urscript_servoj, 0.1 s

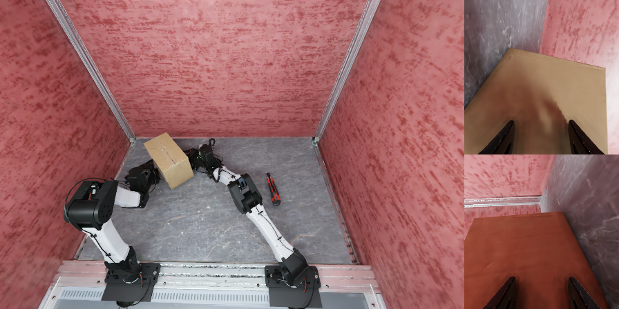R joints 36 165 134 20 -27 86, 545 193 65, 43 88 -18, -11 -15 -98, 54. L joints 2 104 34 54 -3 -100, 456 328 100, 96 9 -28, 26 17 95, 55. Camera -134 -109 878, 65 4 -76, 3 -100 -3
servoj([0.6338, 2.8867, 2.3353, 0.3457, -0.4693, 1.5060]) # right
rq_move(111) # right
servoj([0.0268, 1.8170, 0.5904, 0.9449, -0.0574, -1.7487]) # left
rq_move(109) # left

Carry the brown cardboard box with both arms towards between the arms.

servoj([0.6574, 2.8532, 2.3215, 0.3529, -0.5022, 1.5082]) # right
servoj([0.0001, 1.8052, 0.5982, 0.9299, 0.0150, -1.7368]) # left
rq_move(111) # left
